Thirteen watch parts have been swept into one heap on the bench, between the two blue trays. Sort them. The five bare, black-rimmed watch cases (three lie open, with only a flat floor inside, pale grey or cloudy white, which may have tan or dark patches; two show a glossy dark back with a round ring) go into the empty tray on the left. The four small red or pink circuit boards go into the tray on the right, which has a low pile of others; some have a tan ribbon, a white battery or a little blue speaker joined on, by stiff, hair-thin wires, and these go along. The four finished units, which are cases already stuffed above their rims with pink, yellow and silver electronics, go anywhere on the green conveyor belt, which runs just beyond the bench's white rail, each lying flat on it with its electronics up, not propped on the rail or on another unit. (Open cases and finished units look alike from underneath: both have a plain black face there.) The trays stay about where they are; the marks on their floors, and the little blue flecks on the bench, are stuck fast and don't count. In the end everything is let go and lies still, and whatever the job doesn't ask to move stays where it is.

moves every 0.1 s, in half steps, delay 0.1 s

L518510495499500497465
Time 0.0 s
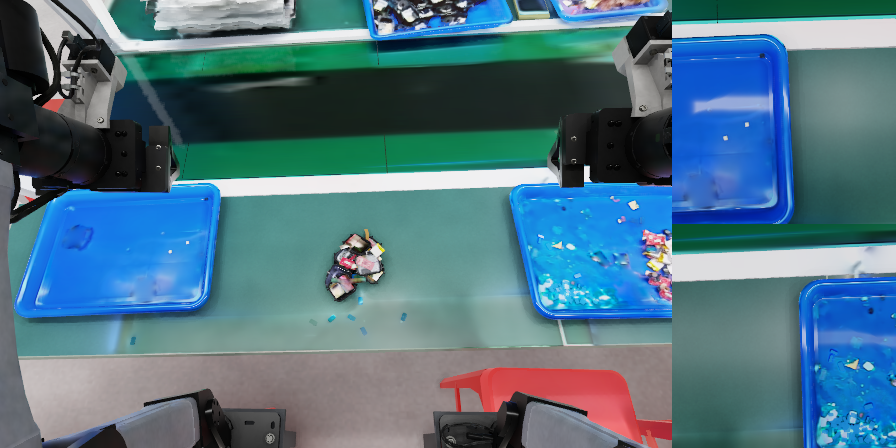C563 R564597316500587549600501497092 L433599319500590545600501499092

L537520491497502496465
L574538480495502491481
L598542471496502489500
L614546466498498486500
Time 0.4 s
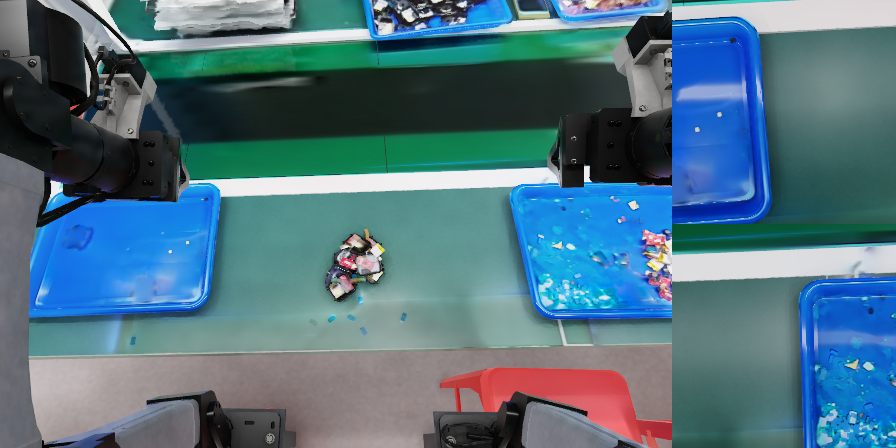C563 R564597316500587549600501497092 L439603318503591540600498496058

L617548467499494484500
L605546475499490484500
L594542480501486485500
L566526492503484488500
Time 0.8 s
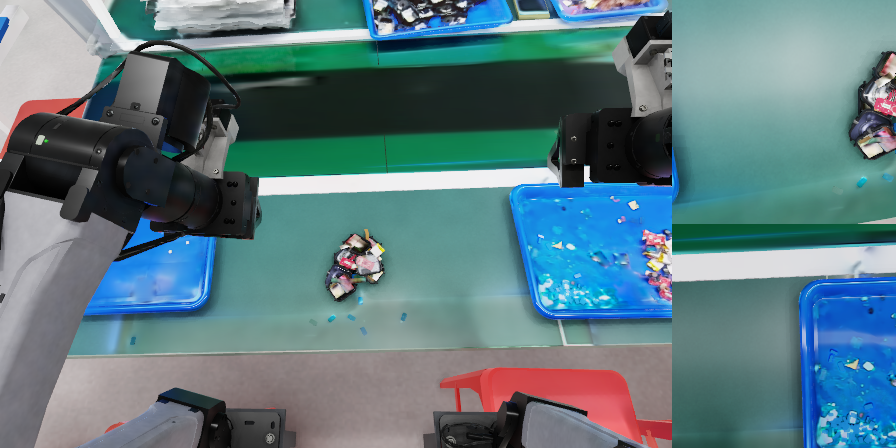C563 R564597316500587549600501497092 L462615310513594533599490489058

L548516496505486489500
L522500504508486493500
L509496504506490496500
L500490504507492499500
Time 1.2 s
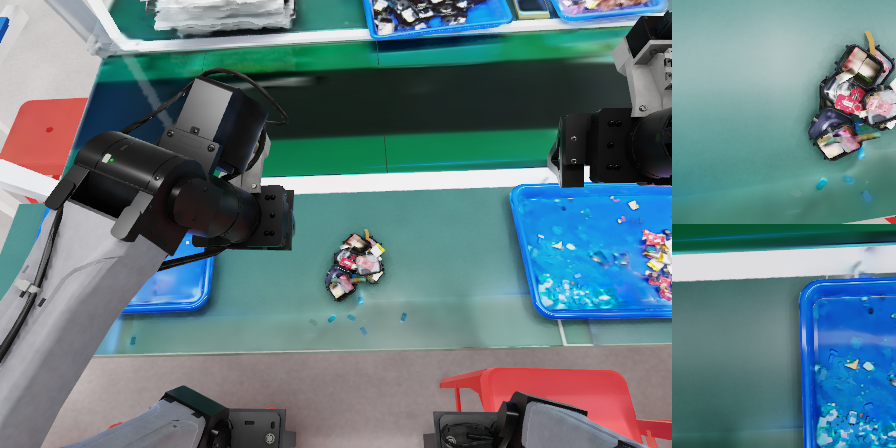C563 R564597316500587549600501497092 L470619308515593532599486493058

L496492503507494499500
L497492501506496501500
L497492501506498501500
L498494499
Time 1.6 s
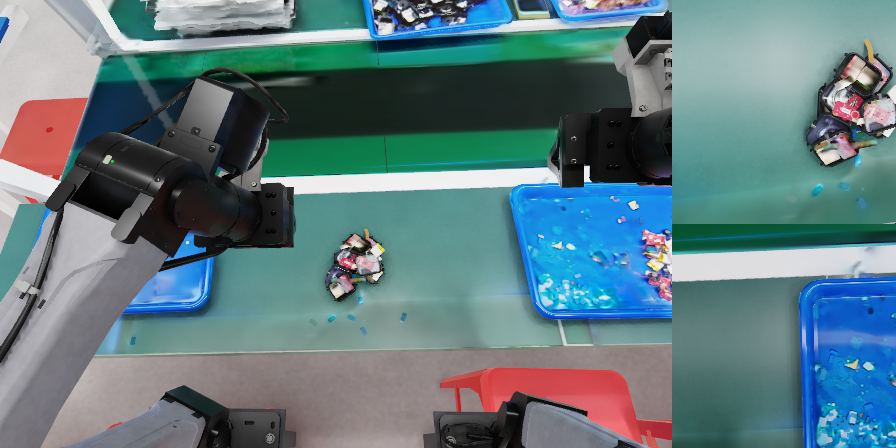C563 R564597316500587549600501497092 L470618309515593534599486495058

L498496499
hold
hold
hold
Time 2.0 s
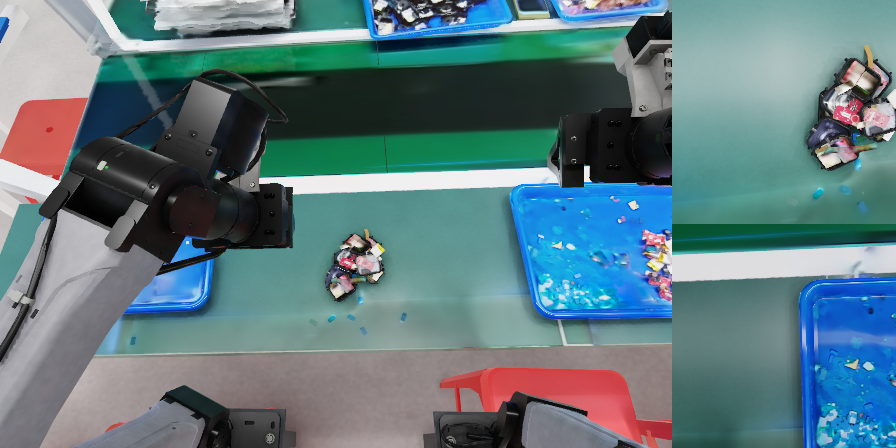C563 R564597316500587549600501497092 L470617309515592535599486496058

hold
L521510499
L541520497
L577540492
L600554495
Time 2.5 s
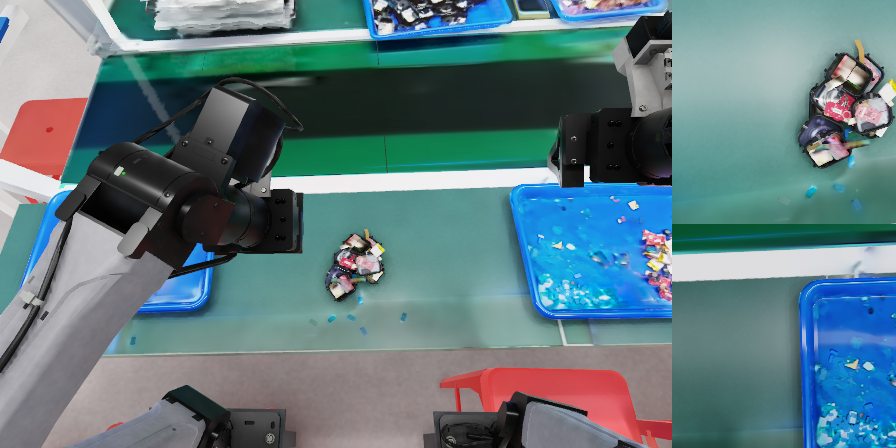C563 R564597316500587549600501497092 L474619307515592535599486493058

L608562501498492499500
L605560508500488500500
L580544514503486499500
L560532513504486497500
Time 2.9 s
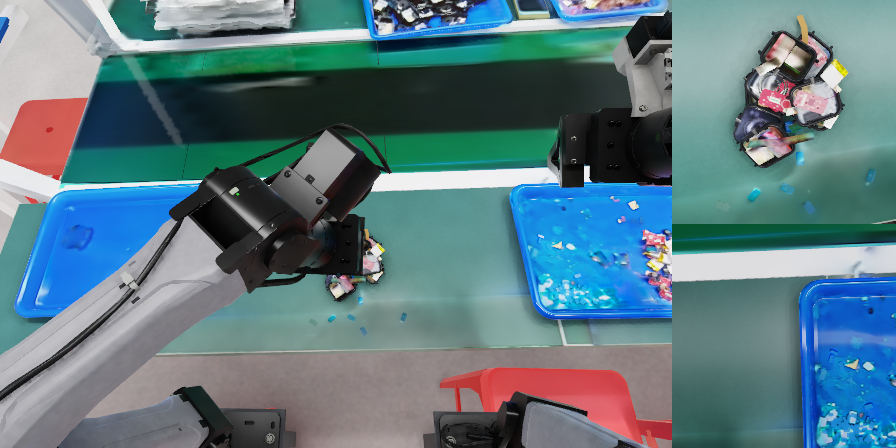C563 R564597316500587549600501497092 L491628304516593533599487490058

L529520514503488499500
L512514512502490501500
L502512510499492502500
L499512506498496504500
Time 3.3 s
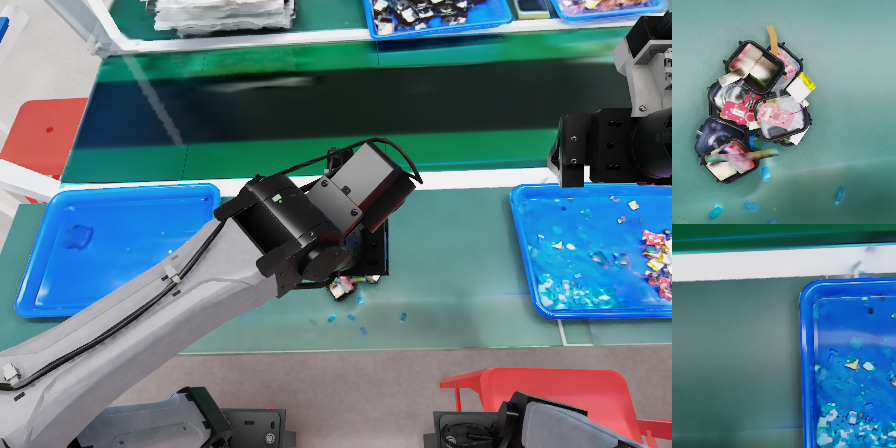C563 R564597316500587549600501497092 L497630305517592536599485494058

L498514504497498505500
L498514504497498505500
L498512504
L499508502
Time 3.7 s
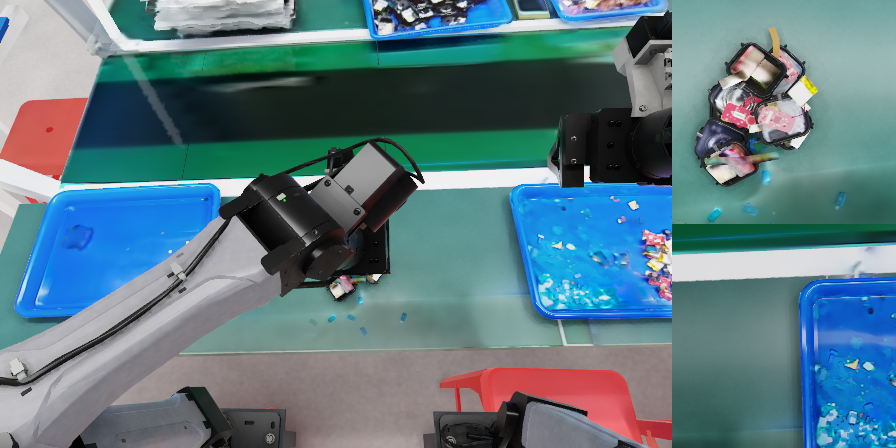C563 R564597316500587549600501497092 L497631306515592536599485495058

hold
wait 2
L474504503496500503500
L450510507492500503500
R485516499497506505460 L404518512486502507500
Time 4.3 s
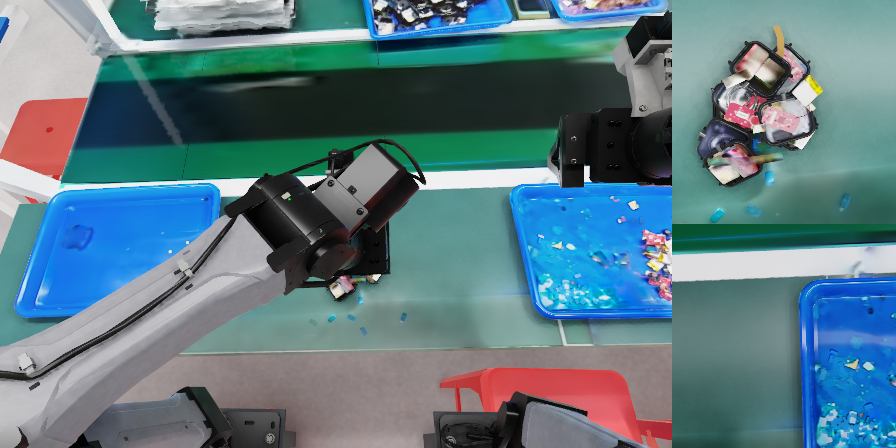C563 R564597316500587549600501497092 L496632306513593535599487496058

R467534500495512511460 L367518514480504506500
R436566500491524520460 L348514507476510504500
R415578502492534525481 L345516499471516504500
R403586503495548529490 L349522492467522504500
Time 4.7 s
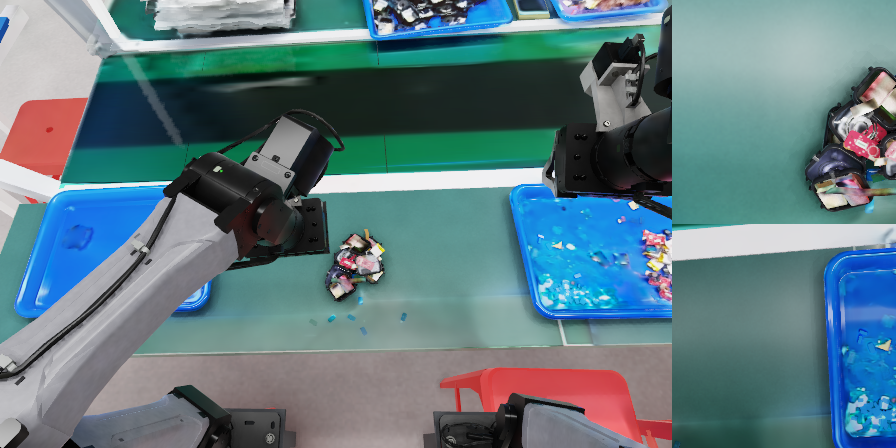C563 R557607316496591541600507494040 L473637313505596529600493506058

R404588507496558531500 L351526491465524503500
R401590513496564531500 L356530491463526502500
R400592519496568531500 L359528497464526501500
R398592522496570531500 L376514505472526498500
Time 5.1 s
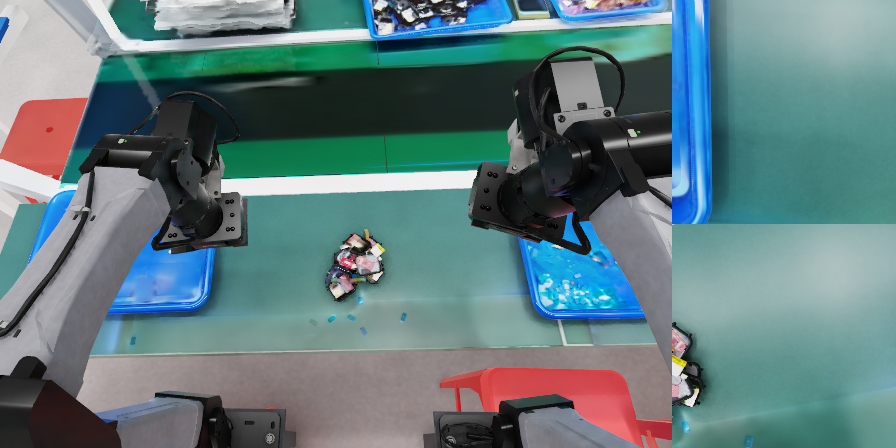C563 R540626313491595531595517474035 L444643316498599513600501509058

R398598524493570532500 L387506510478524496500
R404594525491566529500 L420500504483522494500
R411586524492560527500 L443498499485520495500
R431560525496550522500 L475492492489518495500
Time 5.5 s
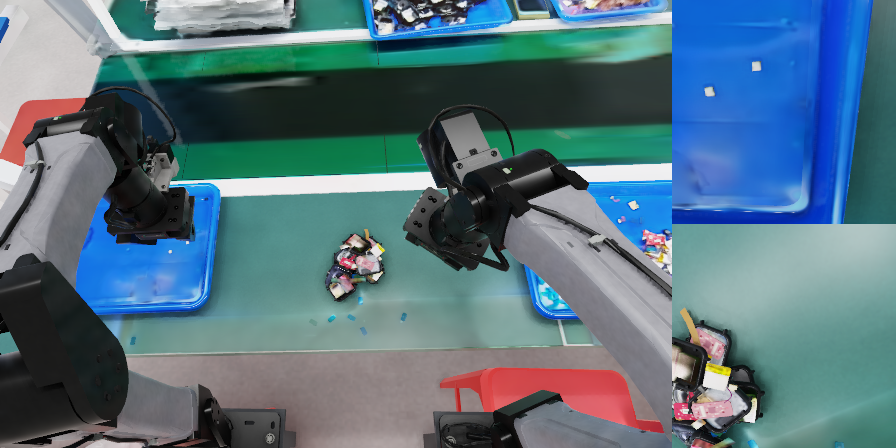C563 R523643312488596525582524448035 L424647319497600503600503504058

R448542522499542517500 L492488489492514494500
R469520518501528512500 L502486487495508493500
R482508514501518507500 L502486487495506493500
R493504505501510503500 L502486487496504494500
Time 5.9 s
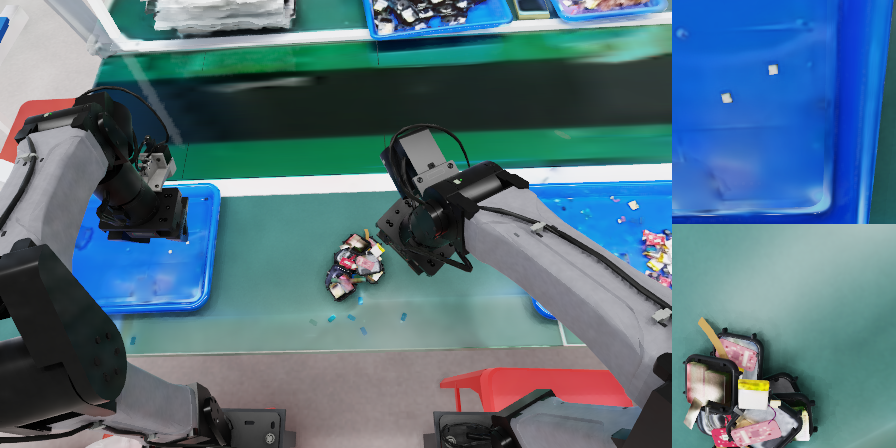C563 R516650314485595526569529434035 L422647319497600501600503499058

R497504501499506502500 L503486488496502494500
R497504501 L504488491496502494500
R498506499 L506492492
R498506499 L504496495
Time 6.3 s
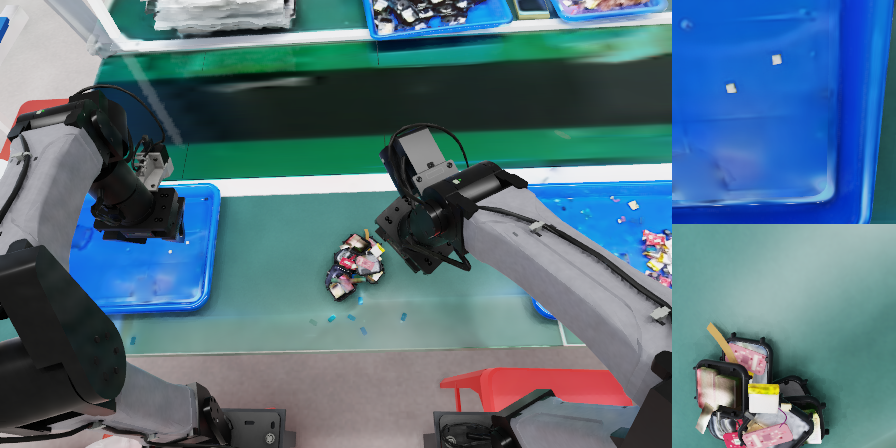C563 R516650315485595527567530432035 L421646319498600500600502498058

R499504497 L506500496
L506500501
L505500503
L503500504
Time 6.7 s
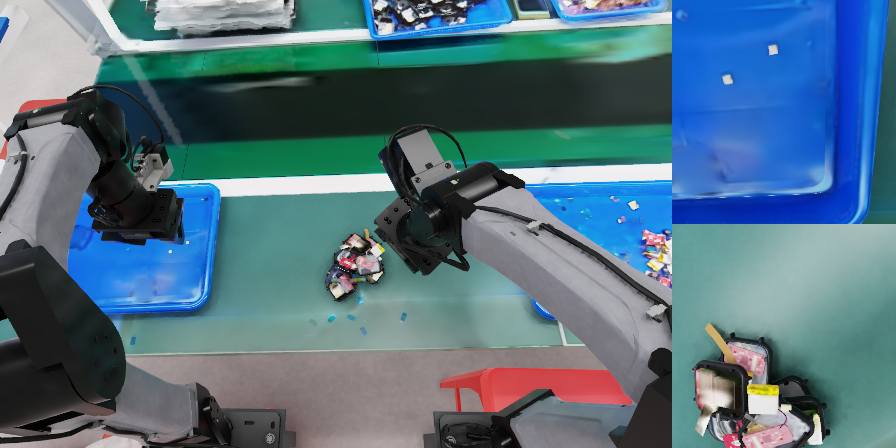C563 R515650315485595526566530431035 L422645318499600498600501497058

L503500504
hold
hold
hold
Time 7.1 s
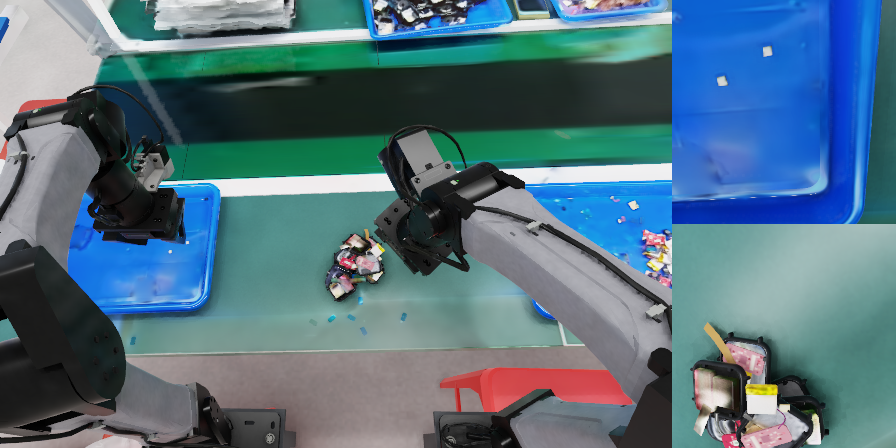C563 R515651314485595526567530431035 L422645318500600499600500497058

R488516507502500496500
R478534514
R470552521504502495500
R473558529507504495500
R480548533510506498500
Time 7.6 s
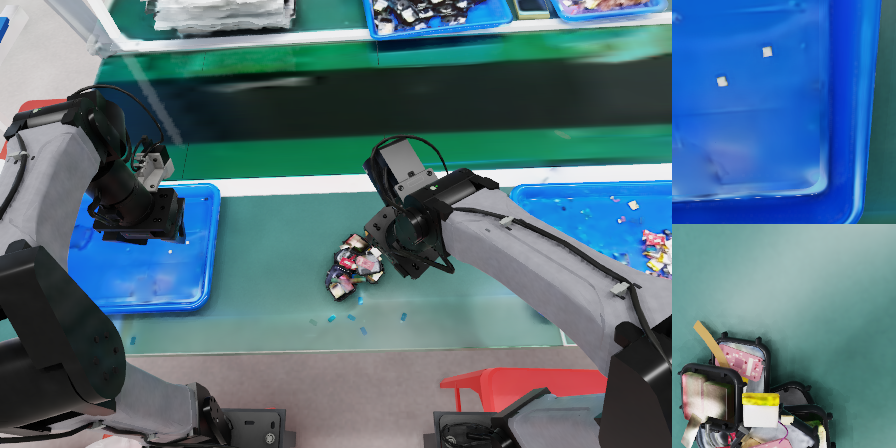C563 R512657315487596525568527432035 L422645318500600499600500497058

R485538535509506500500
R493526530508504502500
R494520526508504502500
R498516519506502501500
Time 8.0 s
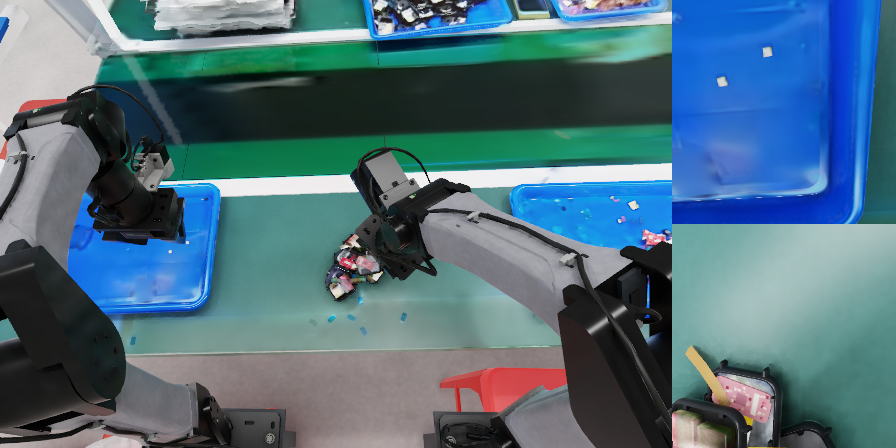C563 R509664318488596526568528432035 L422645318500600499600500497058

R499512515
R500510513
R501508512
R504506511
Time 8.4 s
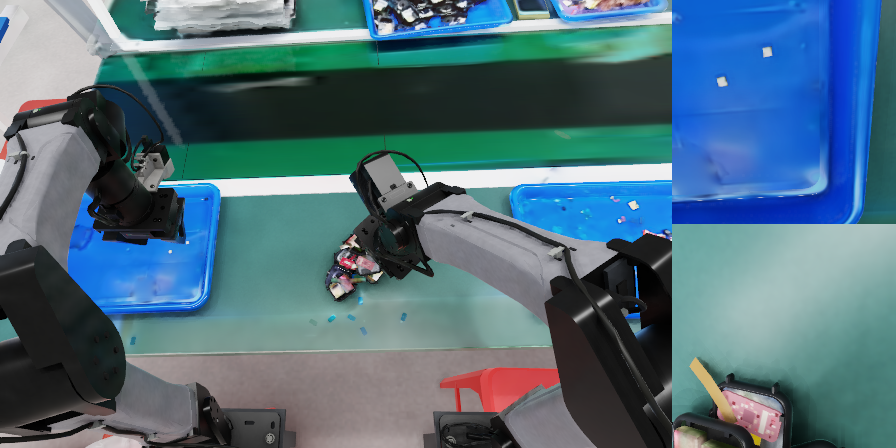C563 R509666319487595528567529432035 L422645318500600499600500497058

R505504507
R506502505
R506502505
R506502505
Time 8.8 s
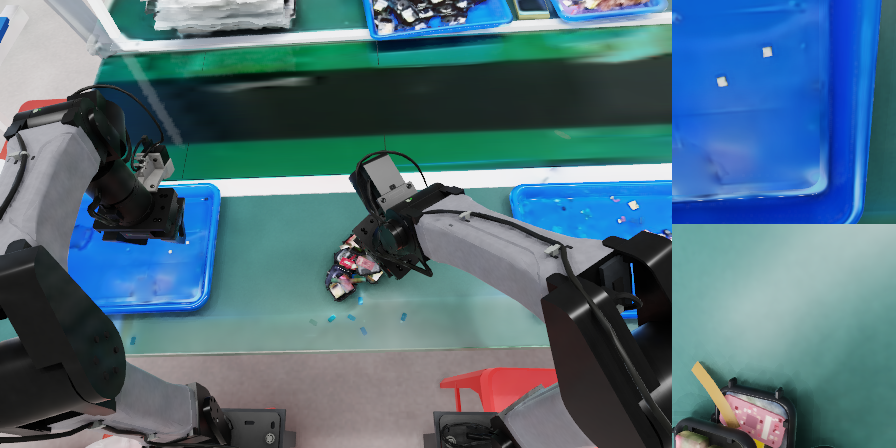C563 R508666319487595528567530432035 L422645318500600499600500497058

R505502504
R505502504
R504502502
hold
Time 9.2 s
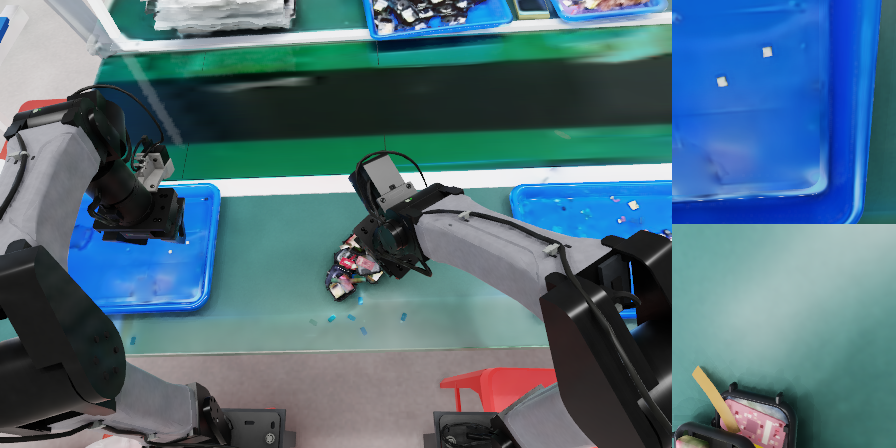C563 R509667320487595529567529432035 L422645318500600499600500497058

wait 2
R500500500500500500495
R500500500500500500495
R500500500500500500490
R500500500500500500490
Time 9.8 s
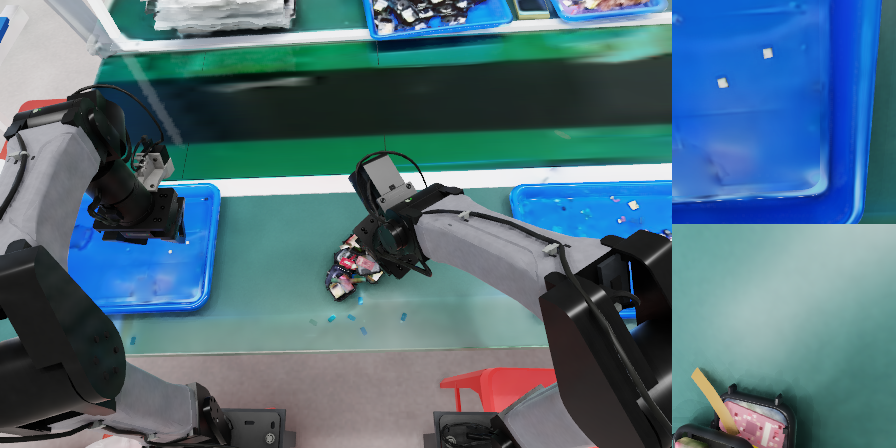C563 R509667320488595529567529432029 L422645318500600499600500497058

R500500500500500500490
R500500500500500500490
R500500500500500500490
R500500500500500500492
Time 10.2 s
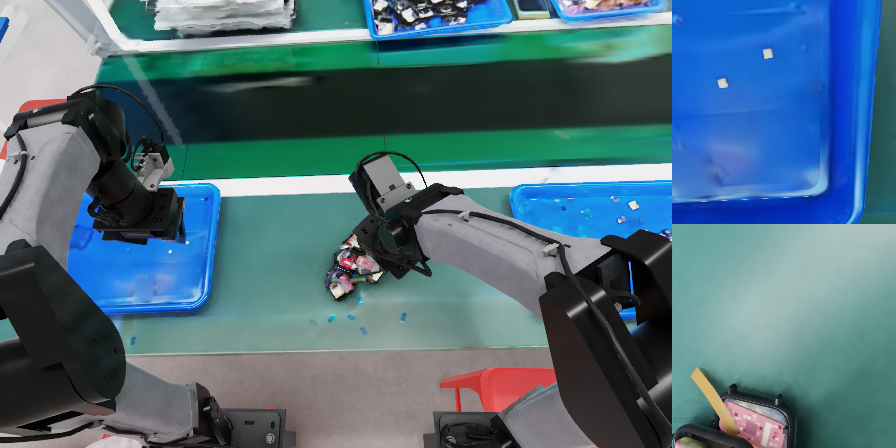C563 R509667320488595529567529432017 L422645318500600499600500497058

R500500500500500500495
R500500500500500500495
R501488498500500500505
R502478496
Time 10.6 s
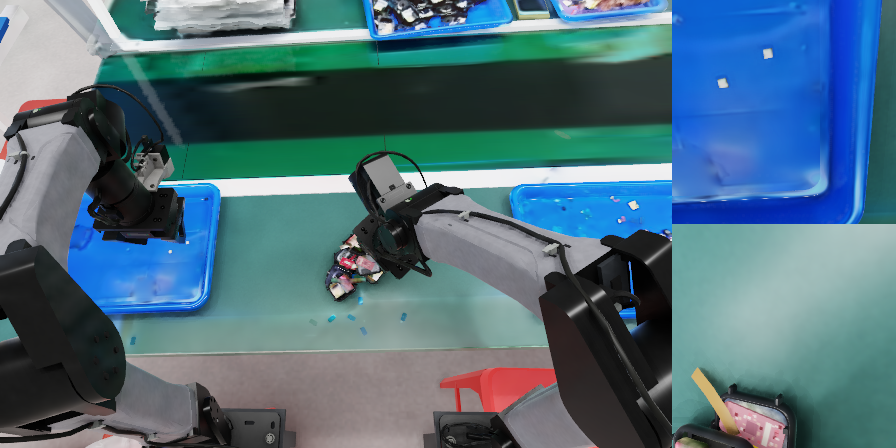C563 R509667320487595529567529432017 L422645318500600499600500497058

R502454490498498495500
R503430484497494492500
R498396466492482480500
R495374446488470470500
R493374426482462463500
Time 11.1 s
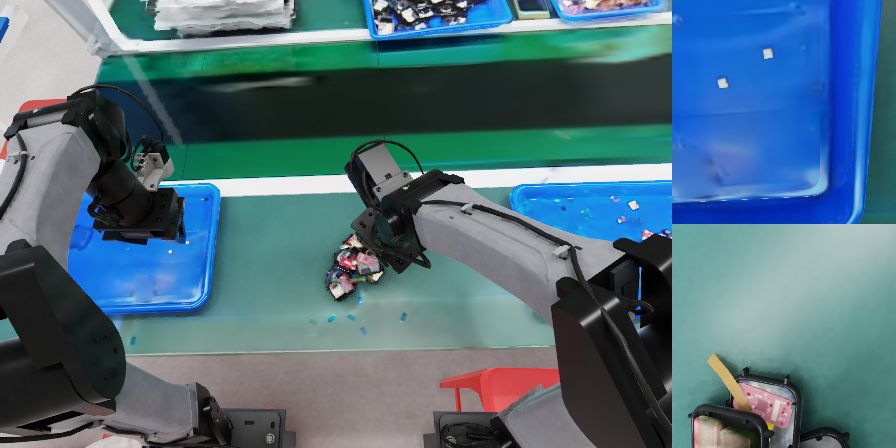C563 R509662320490596527569526432017 L422645318500600499600500498058

R505388407476462458500
R522416408475470459500
R528436418475476464500
R533462440481484471500
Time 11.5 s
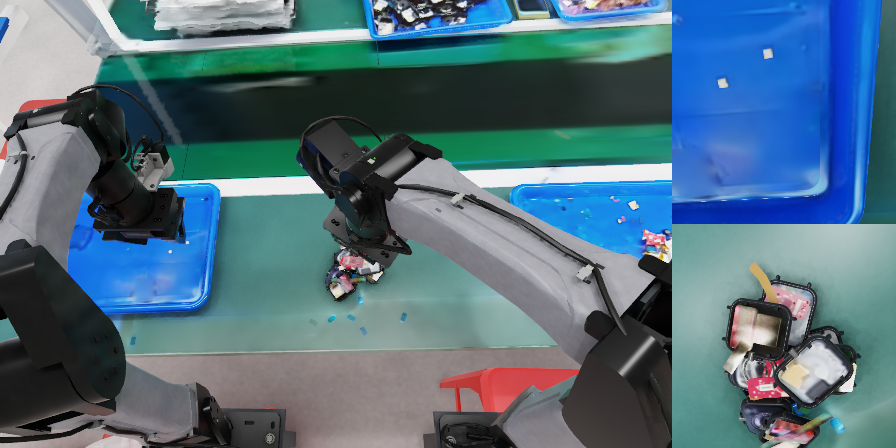C563 R502643312500598522583512446017 L422645318500600499600500498058

R531478459484490479500
R525488472488494483500
R519490478490494489500
R515486483493494492500
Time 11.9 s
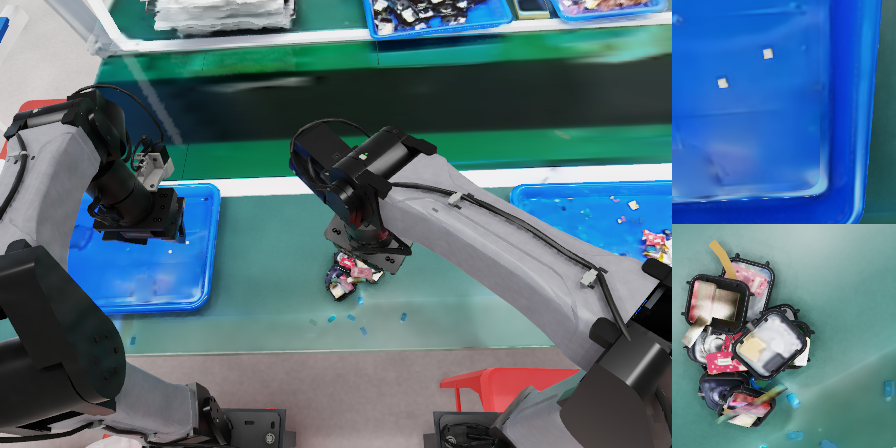C563 R505641308506598517586503449017 L422645318500600499600500498058

R511484485495494493500
R509486486496496494500
R508492488495498496500
R507498490
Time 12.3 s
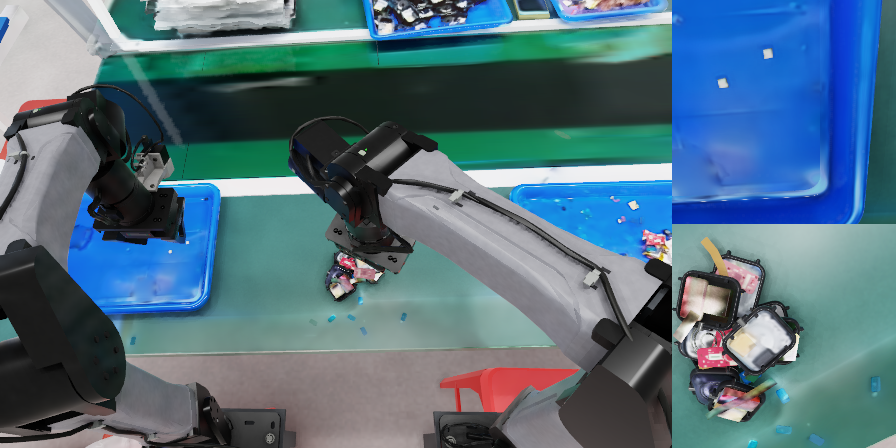C563 R506639307508598515587501450017 L422645318500600499600500498058

R504498495
hold
hold
hold
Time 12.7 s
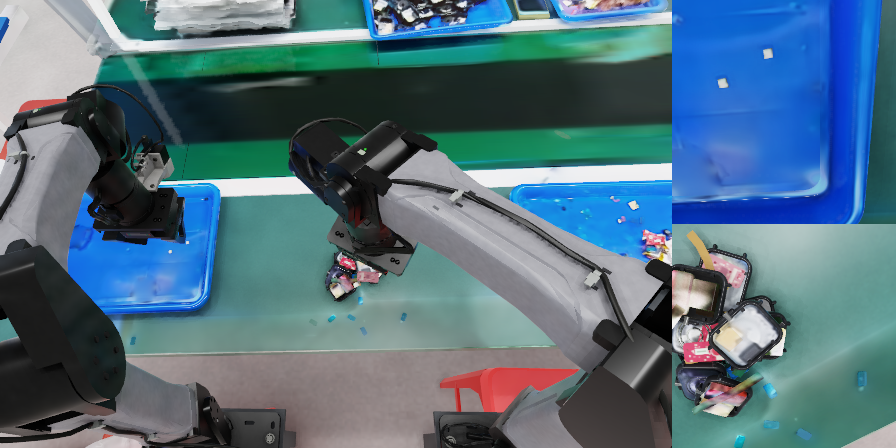C563 R507639306510599514587498451017 L422645318500600499600500498058

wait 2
R521506503
R541510506
R582520508498500504500
R614524512497500507500
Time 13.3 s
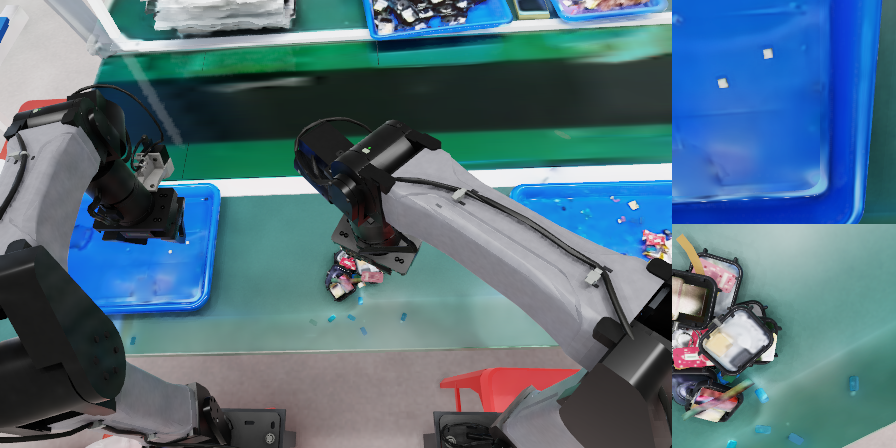C563 R510640306512599512587496451017 L422645318500600499600500498058

R631524518499498511500 L521502497501498503505
R629526522499494515500 L542504496501498503505
R628532524499488515500 L582506490505494504500
R626536524501486516500 L612508483505492507500
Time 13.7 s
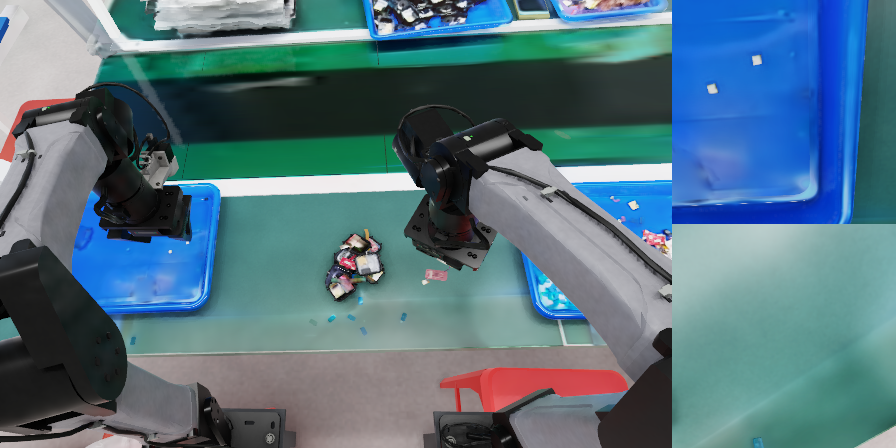C563 R535644307512599506584493446017 L426646319500600499600500498062

R625536526503484517500 L635502478509488509500
R626534529504482515500 L639498482513482510500
R627534532505482513500 L637502481513476510500
R628540534503480512500 L633506481513474510500
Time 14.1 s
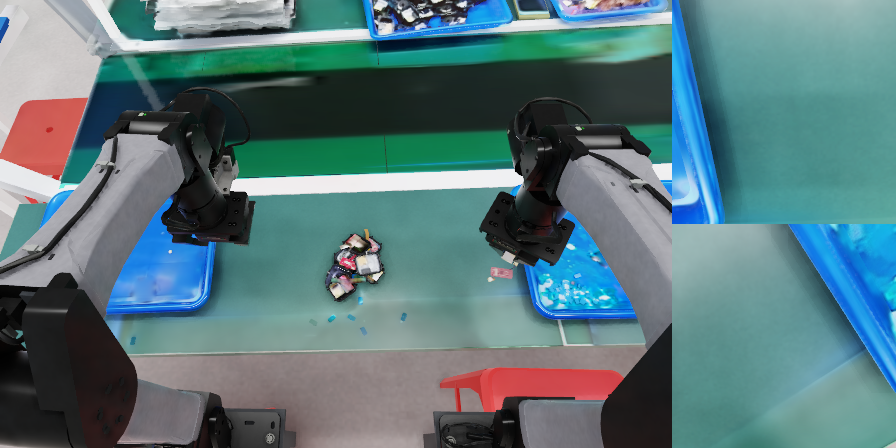C563 R560649309508600501583494444017 L450647317498600501600502496062

R627546536502482514500 L631508481513472510500
R630538544506482512500 L629510484513470510500
R610546548511484510500 L630512491512470512500
R588562544512484508500 L632508501515472511500
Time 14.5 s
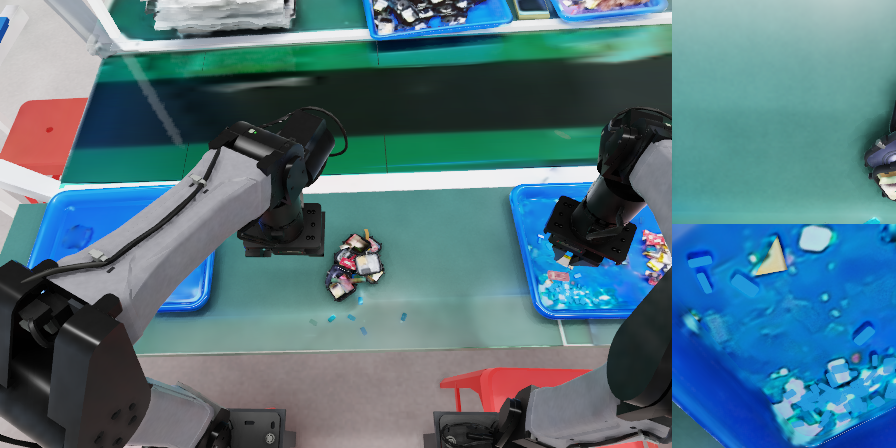C563 R579655309504600495584494446017 L472648313494600505600506500062

R550574535513486506500 L618504503517474510500
R528574533515490505500 L600502499515476510500
R512562530516494503500 L566502501513478510500
R502556523513498504500 L544500501510482511500
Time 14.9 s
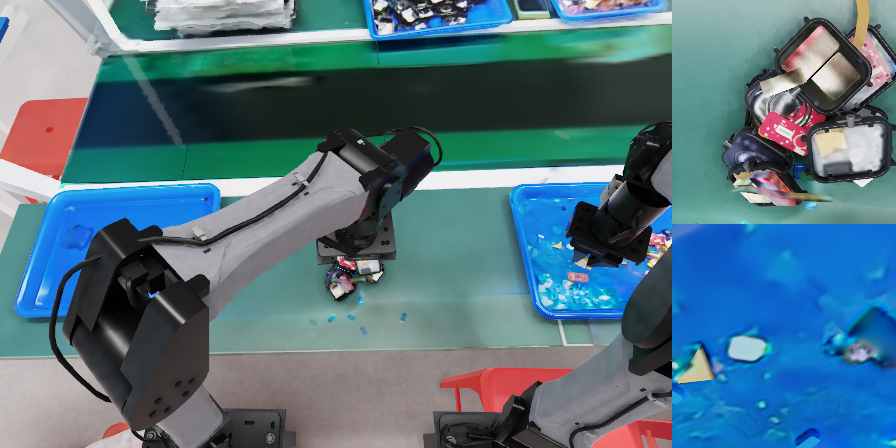C563 R591666313502600495587495451017 L497650312491599510599508508062

R499540517511500505500 L512500499506486512500
R497528516511500505500 L493498497504490511500
R496518513511502505500 L480498495501494512500
R495518511510502507500 L480498495501498512500
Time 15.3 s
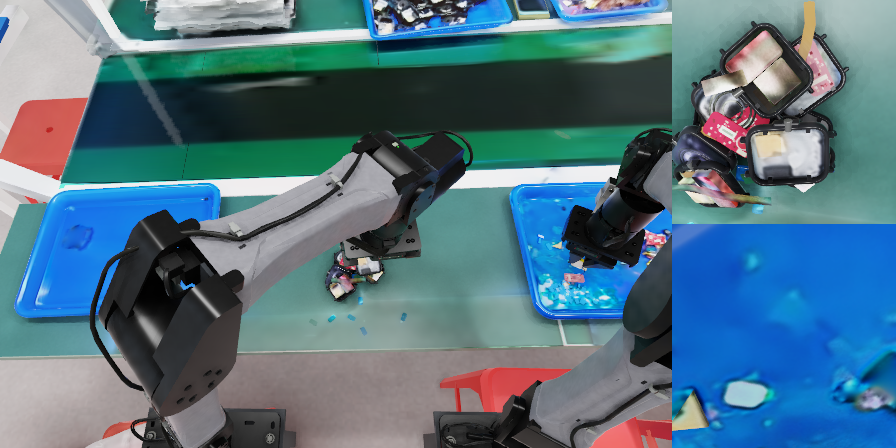C563 R592669314503600496588495452017 L503650312491599512599507515062

R492518507508502506500 L480498495501500512500
R493518505507502508500 L482498496501500512500
R493514505506502505500 L485498495500500509500
R497508505505502504500 L491500496499500506500
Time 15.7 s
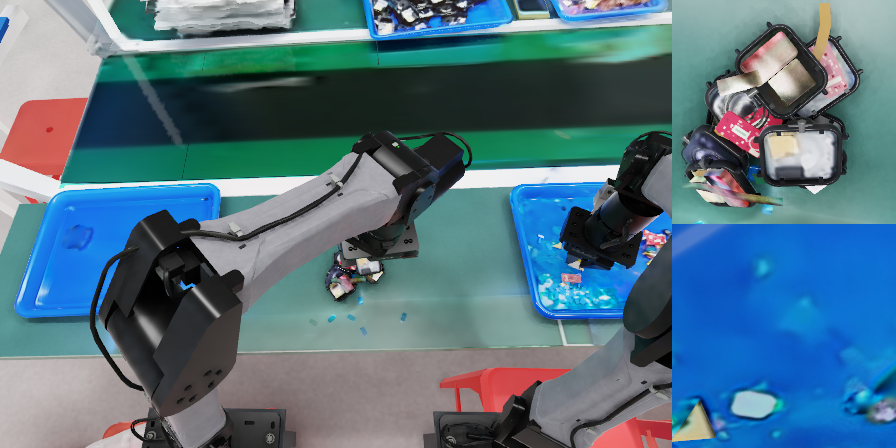C563 R591671314501600498587498452017 L502650312488599512598510516062

R498504504 L495500497
hold
hold
hold
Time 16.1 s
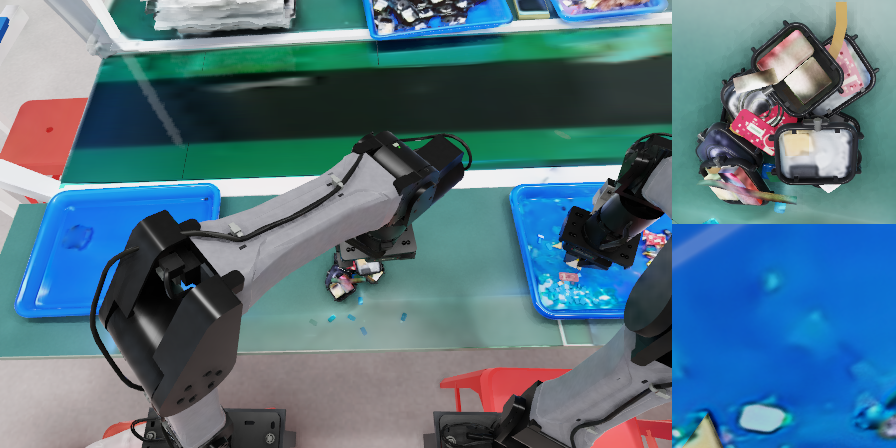C563 R591671315500600500587500451017 L500650312486598512598512516062

hold
R501500498498500499514 L507520503504502497500
R501500498498500499514 L514538509506502496500
R501474498500498500510 L516560512509502495500
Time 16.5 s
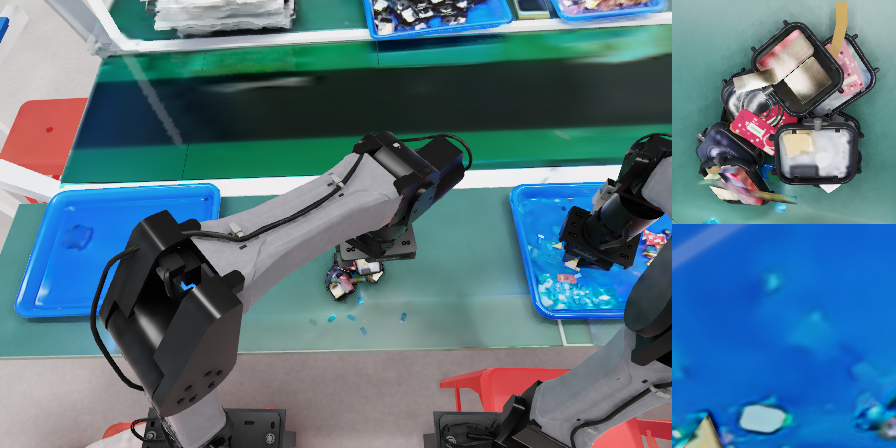C563 R591672315500600500587500451025 L501650312486598512598512515062

R501448498500494500500 L515576516511502496500
R474408499504468497500 L511574519509500495500
R446372501506444496500 L510562520508500493500
R411370500509430495500 L508546520508500493500
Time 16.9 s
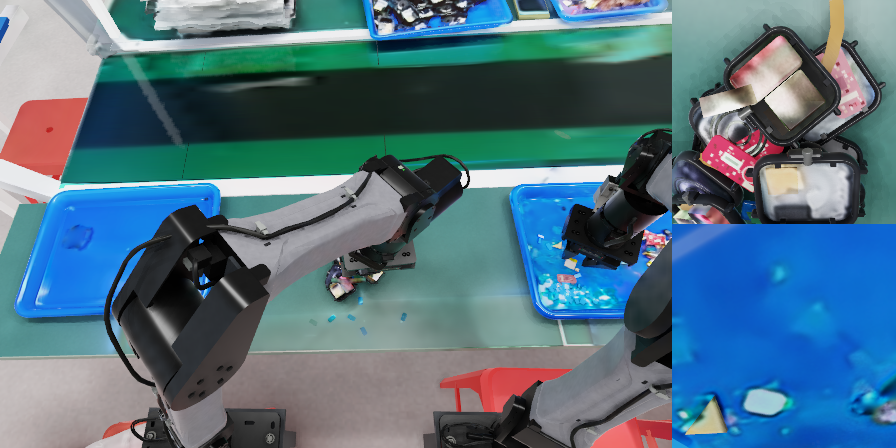C563 R590667315500600500590500456030 L502659312485598514598513515062

R385384499507422495500 L505536518507500495500
R394422489502436496500 L501530516504500495500
R417446485499450497500 L498530513
R455464483498472499500 L496526509
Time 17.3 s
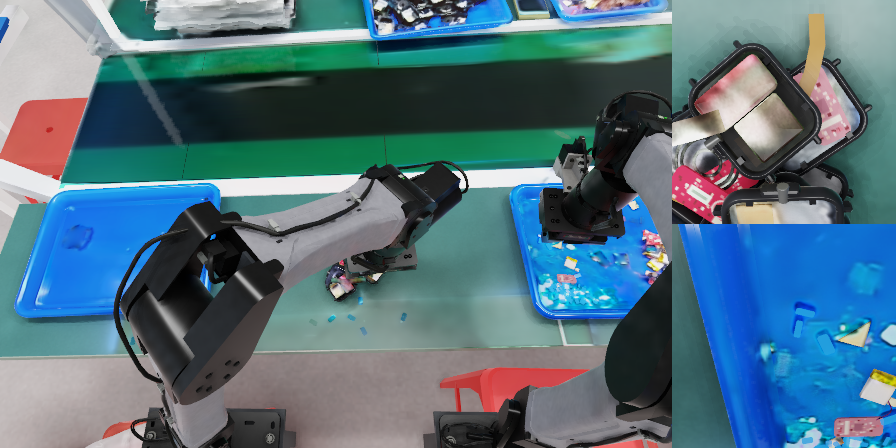C563 R575653318502600506599499490030 L503663314487598516598511515062

R476470484498484499500 L495524506
R489474486501492498500 L495520506
R490474489501494498500 L496518505
R491474491503494499500 L494518504
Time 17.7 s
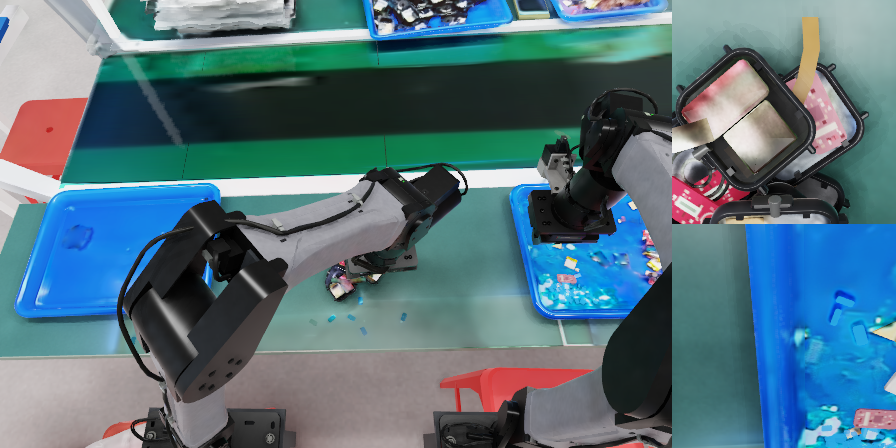C563 R572653317501600504600499497030 L503665314488598517598510515062

R491474491503494499500 L494516504
R492476494 L494512504
R495482497 L497506505
R497492501 L497502505501500498495
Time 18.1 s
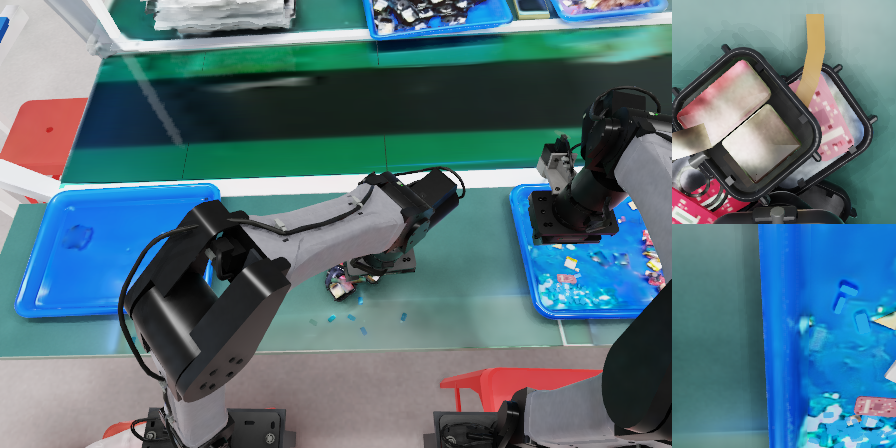C563 R571650316501600505600499499030 L503666314488598517598510515062

R500496504 L498502504500500500495
R500498504 L498500499500500500490
R500498504 L500500500500500500490
L501500498500500500490
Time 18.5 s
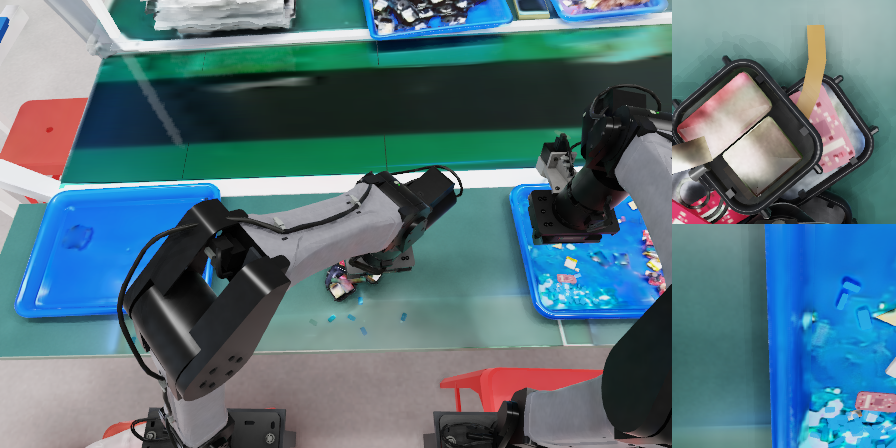C563 R571649316501600505600499500030 L503667315488598517598509515055

L500500500500500500490
L501500498500500500490
L500500500500500500490
L500500500500500500495
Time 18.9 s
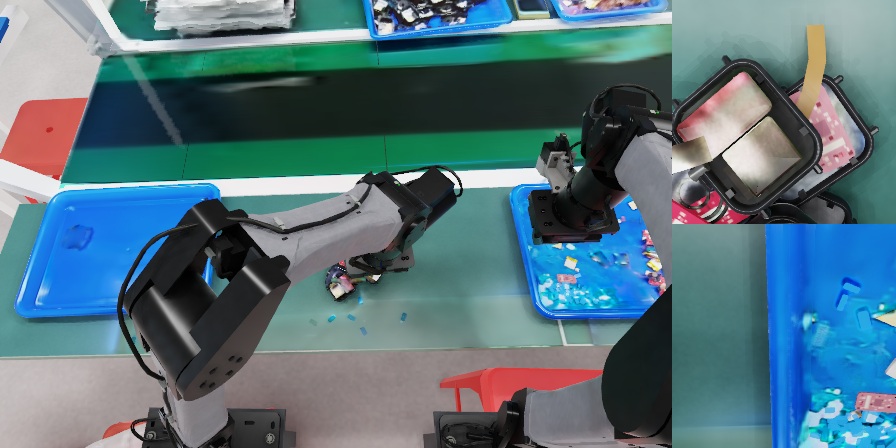C563 R571649316501600505600499500030 L503667315488598517598509515044

L501500498500500500495
L501488498500500500495
L502476496500500500505
L498450490504492500500
L497424483508486497500
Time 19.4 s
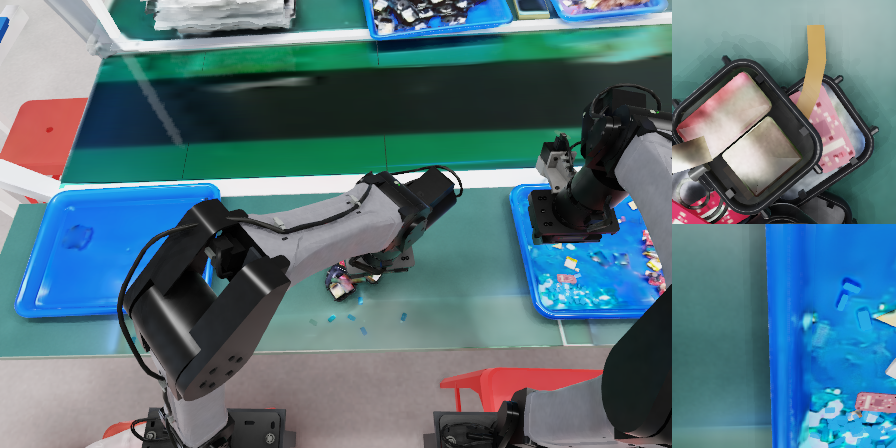C563 R571649316501600505600499500030 L503667315488598517598509515044

L485398466516476494500
L479378455525468490500
L476390449526468488500
L465422448519470493500
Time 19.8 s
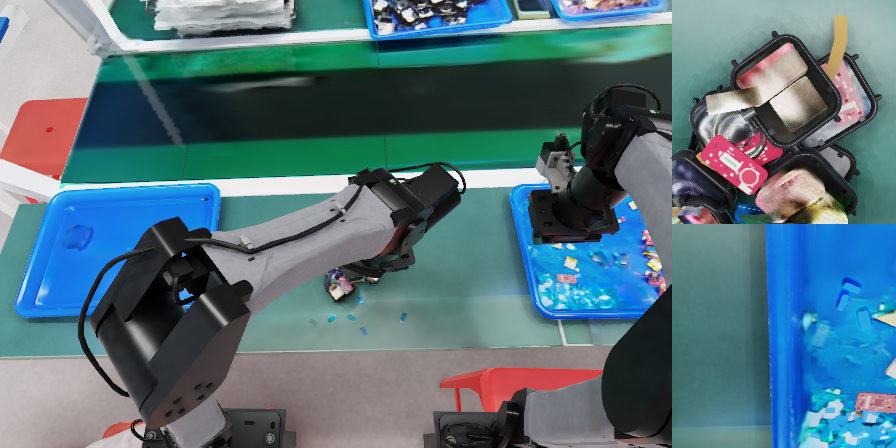C563 R571649316501600505600499500030 L501656311489597523597505524044

L467460462509476500500
L477478478504484502500
L486482487502490501500
L490482489502494501500
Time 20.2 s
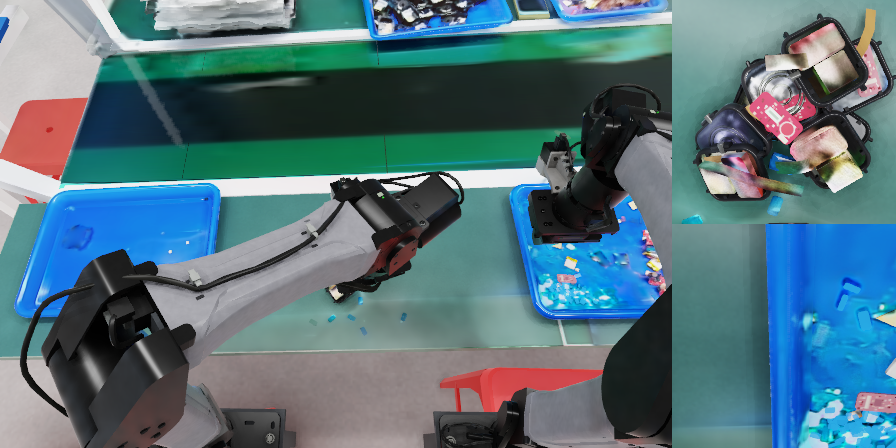C563 R571649316501600505600499500030 L498650307489596526594502533044

L490482489
L492482489
L494482490
L496484494
